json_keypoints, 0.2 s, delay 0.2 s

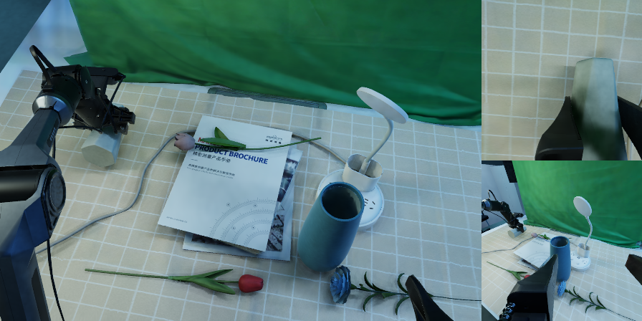R 213 -188 298, 86 44 -25, 45 -89 -2, 99. L 511 423 51, 30 4 -95, 10 -99 -1, 58. Camera 17 29 771, 54 11 -84, 20 -98 0
{"right": {"points": [109.0, -239.9, 328.4, 186.0, -134.3, 299.0, 239.3, -240.8, 297.0]}, "left": {"points": [474.6, 418.3, 165.0, 514.9, 384.3, 50.4, 506.9, 461.8, 51.1]}}

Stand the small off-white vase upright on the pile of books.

{"right": {"points": [109.2, -240.0, 328.4, 186.1, -134.3, 299.0, 239.5, -241.0, 297.0]}, "left": {"points": [427.9, 438.6, 179.4, 456.2, 413.2, 64.1, 465.4, 449.5, 64.5]}}
